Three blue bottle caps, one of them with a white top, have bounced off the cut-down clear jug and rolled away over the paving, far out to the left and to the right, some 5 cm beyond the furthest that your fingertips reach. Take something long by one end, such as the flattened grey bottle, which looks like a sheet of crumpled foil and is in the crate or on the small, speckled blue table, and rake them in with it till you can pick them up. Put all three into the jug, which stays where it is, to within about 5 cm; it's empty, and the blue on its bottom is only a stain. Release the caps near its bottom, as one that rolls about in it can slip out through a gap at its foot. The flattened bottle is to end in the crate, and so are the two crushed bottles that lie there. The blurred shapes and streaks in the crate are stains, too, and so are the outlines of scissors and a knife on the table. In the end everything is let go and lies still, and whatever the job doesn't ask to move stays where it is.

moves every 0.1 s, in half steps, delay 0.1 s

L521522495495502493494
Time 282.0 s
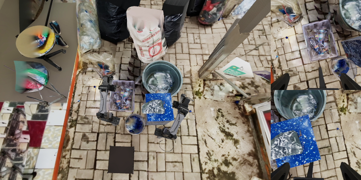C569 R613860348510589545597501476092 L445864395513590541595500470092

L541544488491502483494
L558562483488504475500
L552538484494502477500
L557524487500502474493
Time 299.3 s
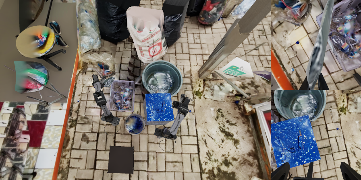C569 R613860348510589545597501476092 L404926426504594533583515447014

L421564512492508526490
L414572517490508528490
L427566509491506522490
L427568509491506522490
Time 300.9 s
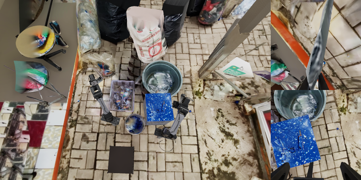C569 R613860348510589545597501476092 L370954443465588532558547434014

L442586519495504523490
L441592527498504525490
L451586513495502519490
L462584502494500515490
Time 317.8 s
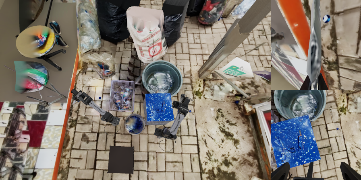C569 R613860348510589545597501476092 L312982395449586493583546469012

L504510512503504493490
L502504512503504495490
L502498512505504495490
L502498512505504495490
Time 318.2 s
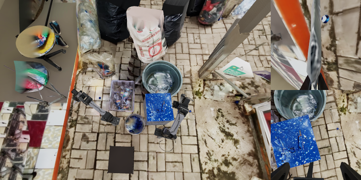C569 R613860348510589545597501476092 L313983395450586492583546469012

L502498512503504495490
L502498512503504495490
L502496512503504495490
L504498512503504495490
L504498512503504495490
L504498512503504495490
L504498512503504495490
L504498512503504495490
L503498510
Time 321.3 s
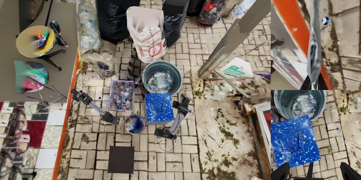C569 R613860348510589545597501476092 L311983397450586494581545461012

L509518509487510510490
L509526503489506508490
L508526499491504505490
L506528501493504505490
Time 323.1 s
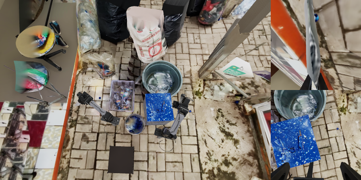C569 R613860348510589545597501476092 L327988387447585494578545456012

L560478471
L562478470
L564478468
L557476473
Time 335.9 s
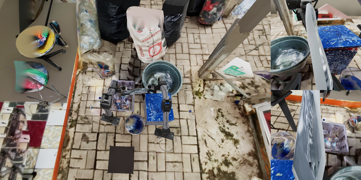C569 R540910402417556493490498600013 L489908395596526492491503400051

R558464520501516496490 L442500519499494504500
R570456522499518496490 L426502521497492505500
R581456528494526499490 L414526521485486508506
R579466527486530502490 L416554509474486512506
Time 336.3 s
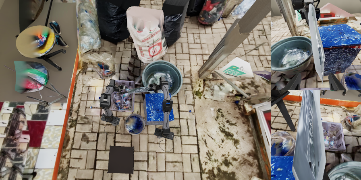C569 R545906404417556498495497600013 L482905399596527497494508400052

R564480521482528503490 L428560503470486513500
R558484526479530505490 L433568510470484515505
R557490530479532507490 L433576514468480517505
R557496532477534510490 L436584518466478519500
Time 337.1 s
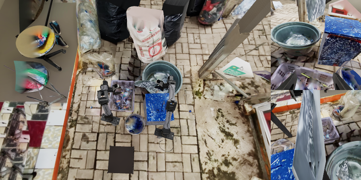C569 R563902411416552512523514596013 L463918405593535510515488402065

R568502546483536511490 L427600523463472522506
R567502544485536510490 L428600521465472520500
R571502544485536510490 L426600519465472520505
R573502544485538510490 L424600522465470521505
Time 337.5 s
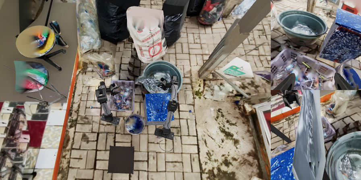C569 R571903415416550519535524591013 L455927408589542516527478406071

R573506542485536510490 L427596523467472521500
R575508541485536510490 L425596524467470521506
R577512541483536511490 L421598524467470521506
R575512539485536510490 L422596520467470521500
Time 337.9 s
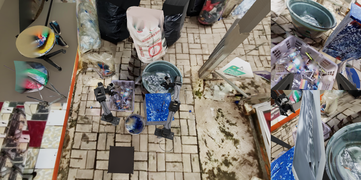C569 R580903419417549528547534581013 L447936411584549522540469414077

R579506539487536510490 L420600520467468521506
R580504536488536512490 L422600518467468521506
R578508533488534512490 L423598516469468521500
R582514532488536512490 L421600514469468521506
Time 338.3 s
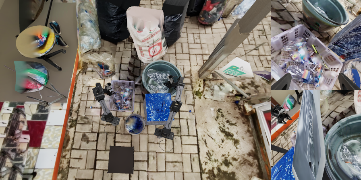C569 R591905423420547537558545567013 L437947415576559527556462426085

R585514530488536512490 L419602512469466521505
R581512528487536510490 L421598512468468519500
R582518524486536512490 L420602508469466521500
R586526521484536513490 L418604508467464521500
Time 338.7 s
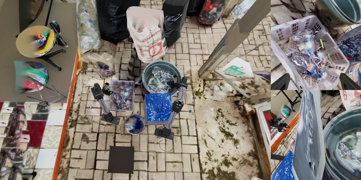C569 R602906425424546546565554554013 L428957418568567531568459439090

R582530518484534513490 L424600503469466521500
R585532515484536513490 L421602502469464521500
R589528515486538512490 L419604500469462521500
R585524513487536510490 L423600499471464521500
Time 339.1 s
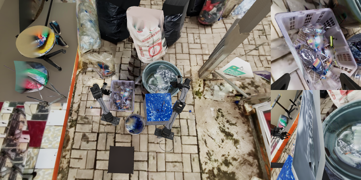C569 R611909426428545552567564538013 L420966421559574532578458454090

R589524511487536508490 L421602498469464521500
R594524508487538508490 L419604496469462521500
R588528507487536506490 L422598494471464521500
R591536500483538509490 L423604487469462521500
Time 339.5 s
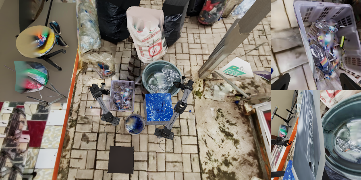C569 R621911426432544559566571523013 L412976424549581533586459470090

R595536500483540509490 L421606486467460523500
R587536499485536506490 L427600485471464521500
R592540494485538508490 L424604481471460523500
R598542491485540508490 L420606478469458525500
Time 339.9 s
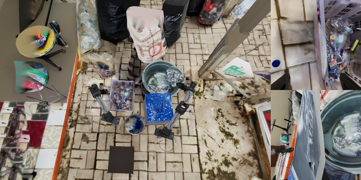C569 R631914424438544565563578507013 L405986426539587531592463488090

R588542491487538508490 L426598477471462523500
R593540486485540508490 L425602475471460525500
R597540483485542508490 L423604471471456525500
R587530489488536504490 L431596470473462522500
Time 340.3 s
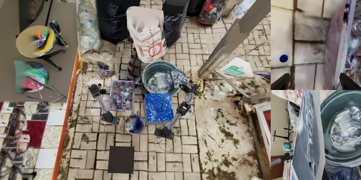C569 R641920421444546569555583490013 L397996428528592528595470505090

R592534482489538506490 L428600464471458525500
R596538477487542508490 L423604461472456527500
R582540478489536506490 L433592460473460524500
R587542473487540506490 L436600453473460522500
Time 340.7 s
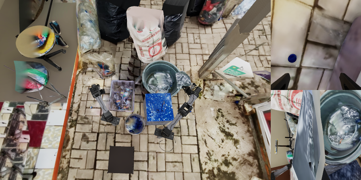C569 R650924417451547573546586475013 L390999429516596525595478523090

R591542472487540508490 L436606449471460525500
R581536476489536506490 L440596452475464522500
R583540471489538506490 L449604445475468520500
R582550465487538508490 L456612438474470518500
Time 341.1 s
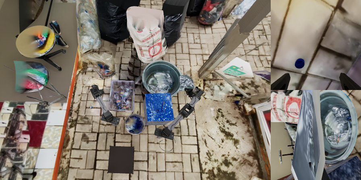C569 R659929412458549576534587463013 L384999430506597522592486537090

R574550467487536506490 L459610441474472518500
R579554464487538508490 L470588436476478514500
R581562457485542510490 L480560432477484510500
R571558463487536508490 L481542440479488509500
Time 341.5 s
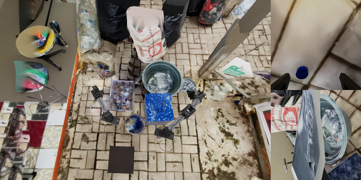C569 R665934407463551578522586454013 L381999431501598520589490544090

R570566457485538510490 L478536447483490509500
R570568455485540510490 L480536448483490509500
R563560460487536508490 L480536448483490509500
R562568456485538508490 L482538446483490509500
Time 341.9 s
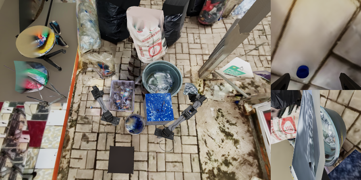C569 R671943400470554578504583444013 L381999430500598518588491546090

R564572452483538511490 L482536448483492509500
R558566457485534508490 L482536448483492509500
R557572451485536510490 L482538448483492509500
R557576447483538511490 L482536448483492509500
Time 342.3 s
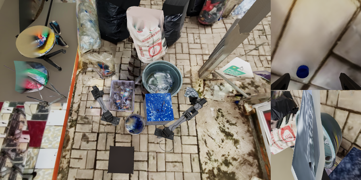C569 R676952394475557578489578439013 L381999430500598518588491546090

R551570452485536508490 L482538448483492509500
R551574448483538511490 L482538448483492509500
R550578444484540513490 L482536448483492509500
R549572448485536510490 L482538446483492509500
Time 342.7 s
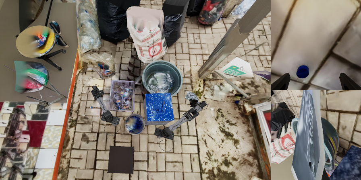C569 R679961387479561577473572436013 L381999430500598518588491546090

R548578442483538511490 L482538446483492509500
R545580439484538513490 L482538446483492509500
R542570445485536510490 L482538446483492509500
R540578441483536511490 L482538446483492509500
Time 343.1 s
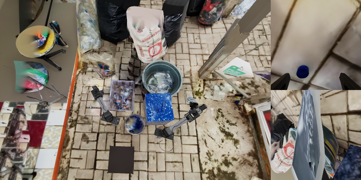C569 R682971380483564575457563436013 L381999430500598518588491546090

R538578444483536509490 L486536449485492506500
R537576448485534508490 L492526461487494506500
R534556460488526502490 L495512481493498505500
R533546467490522500490 L495500497
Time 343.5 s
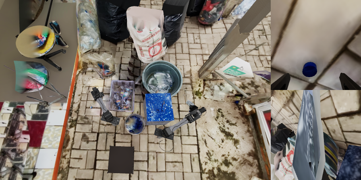C569 R683982373485567573443554438013 L379999423498599512587496549090

R537538474491520495490 L496500501
R539538478493518493490
R541536478493518493490
R543530479495518491490
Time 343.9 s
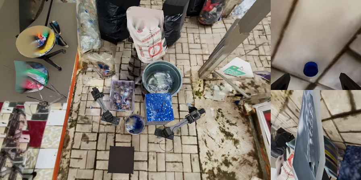C569 R683987371485569571438550439013 L379999423497599512587496550090

R544524481495516491490
R546520483494516489490
R544522483494514489490
R542524482495514491490
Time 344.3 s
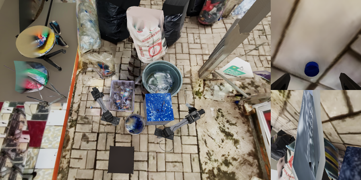C569 R683991369486569571436548440013 L379999423496599511587498550090

R540520482495514491490
R538516482495514491490
R536510484497512490490
R536508486496512488490
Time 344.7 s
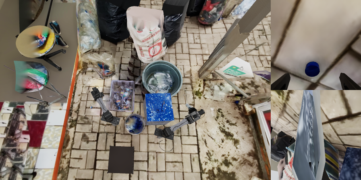C569 R684993369486569571435547441013 L379999423496599511587498550090

R536508486496512488490
R536508486496512488490
R534508485496510488490
R534508485496510488490
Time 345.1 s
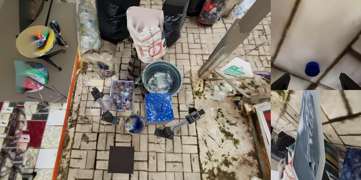C569 R684993369487569571435548441013 L379999423496599511587498550090

R532508485494510489490
R532514485495510491490
R532520483497510490490
R532522483496510488490
R530524483497510490490
R532524485496510488490
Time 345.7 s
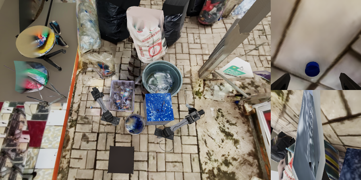C569 R684994369487569571434547441013 L379999423496599511587498550090

R534520487496510488490
R537520488496510488490
R539520488496510486490
R539520488496510486490
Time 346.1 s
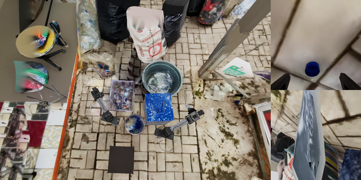C569 R683997368486570570434547441013 L379999423496599511587498550090

R534522487496510488490
R537524488496510488490
R537522488496510488490
R537522488496510488490
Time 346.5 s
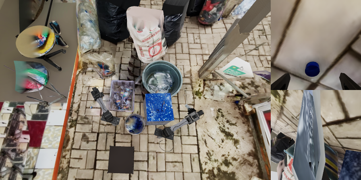C569 R684999368486570570434547441013 L379999423496599511587498550090

R534522487496510488490
R534524487496510488490
R500500500500500500490
R500500500
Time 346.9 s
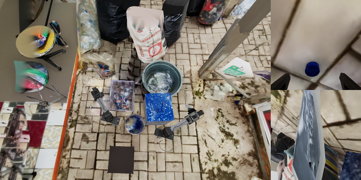C569 R684999369487569571435548441013 L379999423496599511587498550090

hold
R505500495
R505502495
R507502495
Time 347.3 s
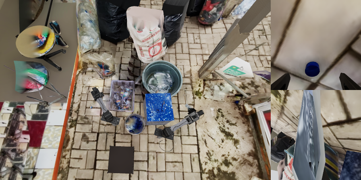C569 R684999369486569571434548441013 L379999423496599511587498550090

R509502495
R509502495
R509502495
R509504495 L499502494
R509504495 L498504488
R509504495 L498506488
R509504495 L499508482
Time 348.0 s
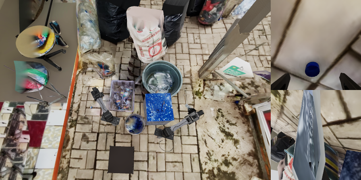C569 R684999369486569571434547441013 L378999423496599511587498550090

R509504495 L499510478
R509504495 L498510476
R509504495 L495512481
R509504495 L491516483
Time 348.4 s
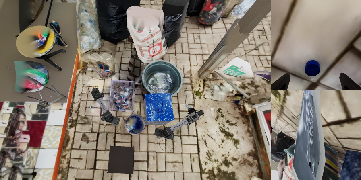C569 R684999369486569571434547441013 L379999421496599511587498550090

R508504497 L494516485
R508504497 L496520484
R506504497 L495520491
R508504497 L490516498
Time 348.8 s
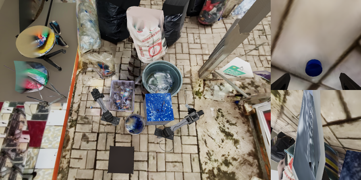C569 R684999369486569571434547441013 L380999419496599510586498550090

R508504497 L488516502
R506504497 L488516502
R508504497 L490514498
R508504497 L493516495
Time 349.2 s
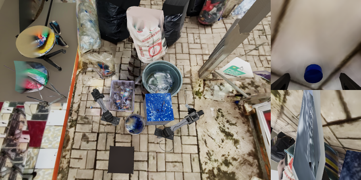C569 R684999369486569571434547441013 L379999420496599511587498550090

R508504497 L495520491
R508504497 L495522491
R508504497 L500500500500500500500
R506504497 L500500500
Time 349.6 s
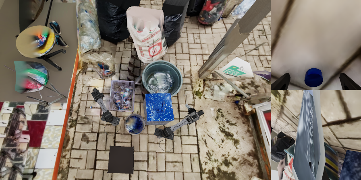C569 R684999369486569571434547441013 L378999422495599511586498550090

R504504497
R504504497
R507490493
R508476489497502496490
R518474473497504494490
R527470464497506492490
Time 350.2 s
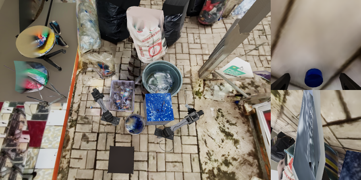C569 R684999369486569571435548441013 L378999422495599511586498550090

R536466460495508493490
R542466459495510491490
R541466465495510491490
R540464472495508491490
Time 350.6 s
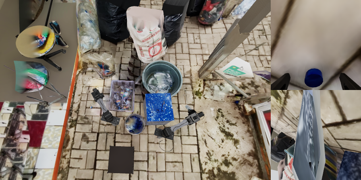C569 R684999364487569572434548442013 L378999422495599511586498550090

R541464476494508489490
R541464476494506489490
R543464475494508489490
R545462475494508487490
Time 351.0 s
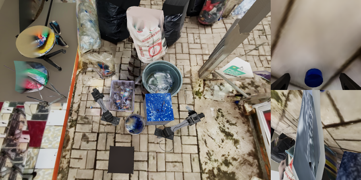C569 R685999361489569572433548443013 L378999422495599511586498550090

R541462480494506489490
R540462484494506489490
R539464490496504488490
R537462492496504488490
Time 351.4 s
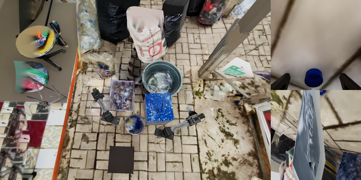C569 R686999360490569571433548444013 L378999422495599511586498550090

R535462493496504488490
R535462493496504488490
R535462493496504488490
R535462493496504488490
R535462493496504488490
R534464495499504490490
R526472498501502492490
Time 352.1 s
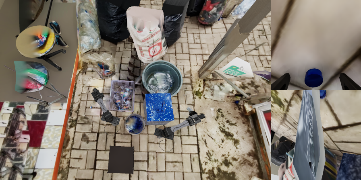C569 R688999358493572569433548443013 L378999422495599511586498550090

R511482504
R499490508
R497492509
R498492510
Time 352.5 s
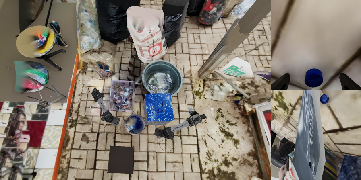C569 R691997357495573568433549444013 L378999422495599511586498550090

R498492510
R496496513
R494502515
R494504517
R493510519
R493514519
R493516519
R495522519
R495528519
R493532517
R484542515503498504490
R475552512503498508490
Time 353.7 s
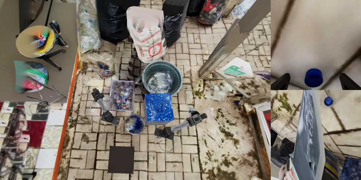C569 R694996358498572569435551444013 L378999422495599511586498550090

R473556510503498508490
R471556508503498508490
R473554510503498508490
R475550512503498506490
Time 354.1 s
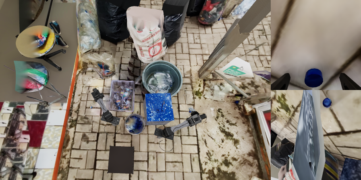C569 R693999358497573569435551444013 L378999422495599511586498550090

R477548511503498506490
R475550512503498506490
R477550511503498506490
R475552510503498508490
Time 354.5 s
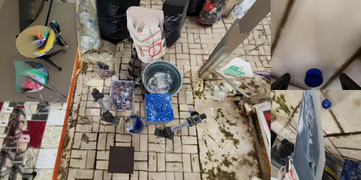C569 R694999358498573569435551444013 L378999422495599511586498550090

R473554510503498508490
R471552510503498508490
R467548509503498508490
R467546507501498510490
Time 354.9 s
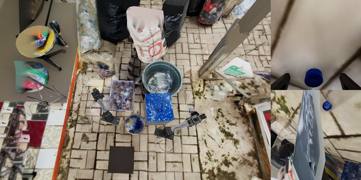C569 R695999358498572569435552444013 L378999422495599511586498550090

R465546507501498510490
R465546507501498510490
R464546505501498510490
R465544507501498510490
